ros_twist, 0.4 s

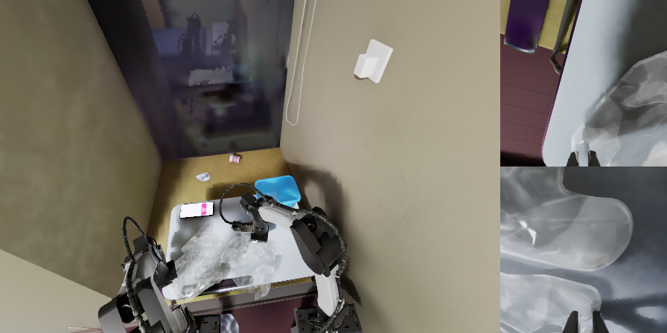R 296 -31 24, -3 0 -100, 97 -22 -3, 12. L 152 322 23, -2 -2 -100, 38 -92 1, 8. Camera -56 29 877, 66 -4 -75, -6 -100 0

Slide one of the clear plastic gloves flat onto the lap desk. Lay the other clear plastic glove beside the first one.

right_twist: {linear: {x: 0.057, y: 0.047, z: 0.001}, angular: {x: -0.01, y: 0.00, z: 0.84}}
right_gripper: {position: 0.000}
left_twist: {linear: {x: -0.020, y: -0.141, z: -0.001}, angular: {x: 0.00, y: 0.01, z: 1.14}}
left_gripper: {position: 0.000}
